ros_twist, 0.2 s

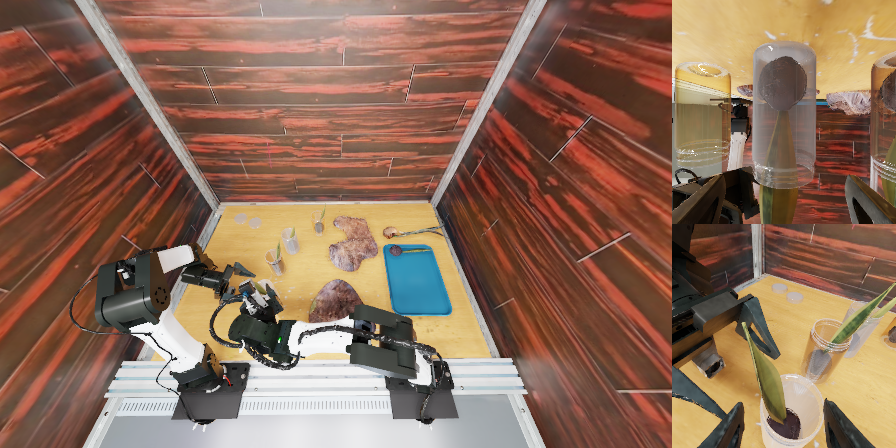R 210 182 154, 85 42 -32, 48 -87 10, 56. L 244 241 110, -7 -90 -42, 100 -8 0, 83. Camera -46 -66 797, 64 0 -77, -1 -100 -1

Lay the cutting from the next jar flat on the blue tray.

right_twist: {linear: {x: 0.084, y: 0.056, z: -0.031}, angular: {x: 0.00, y: 0.01, z: 0.02}}
right_gripper: {position: 0.057}
left_twist: {linear: {x: 0.000, y: 0.000, z: 0.000}, angular: {x: 0.00, y: 0.00, z: 0.00}}
left_gripper: {position: 0.084}
